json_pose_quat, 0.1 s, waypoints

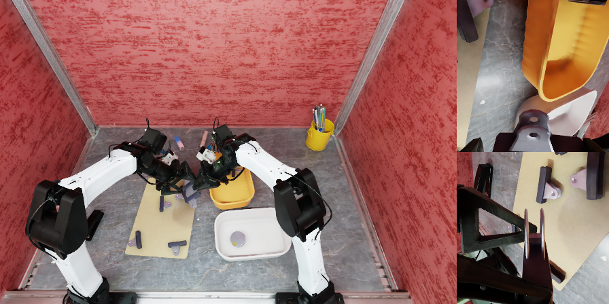R 324 37 156, -21 71 -67, 21 -64 -74, 6. L 340 76 142, 5 -63 -77, 25 -74 62, 69. Camera -128 -62 888, 63 0 -77, 0 -100 0
{"right": {"position": [0.324, 0.037, 0.156], "rotation": [0.401, -0.903, -0.143, 0.054], "gripper": 0.006}, "left": {"position": [0.340, 0.076, 0.142], "rotation": [0.337, 0.933, 0.126, -0.021], "gripper": 0.069}}

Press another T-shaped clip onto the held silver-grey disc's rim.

{"right": {"position": [0.316, 0.031, 0.150], "rotation": [0.385, -0.906, -0.171, 0.040], "gripper": 0.000}, "left": {"position": [0.344, 0.081, 0.151], "rotation": [0.343, 0.931, 0.119, -0.014], "gripper": 0.070}}
